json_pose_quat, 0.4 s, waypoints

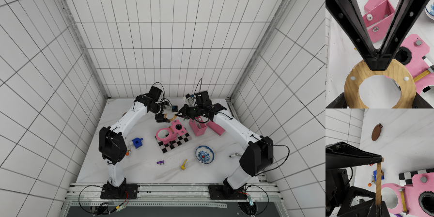R 368 -28 251, 28 77 -57, 17 -63 -76, 5. L 381 22 223, 19 -63 -75, -94 10 -32, 79. Camera -119 57 882, 64 1 -76, 0 -100 0
{"right": {"position": [0.368, -0.028, 0.251], "rotation": [0.432, -0.886, -0.016, -0.164], "gripper": 0.005}, "left": {"position": [0.381, 0.022, 0.223], "rotation": [0.132, 0.587, -0.730, 0.324], "gripper": 0.079}}

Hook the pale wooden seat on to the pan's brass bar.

{"right": {"position": [0.368, -0.028, 0.250], "gripper": 0.000}, "left": {"position": [0.383, 0.024, 0.223], "rotation": [0.130, 0.590, -0.728, 0.325], "gripper": 0.093}}
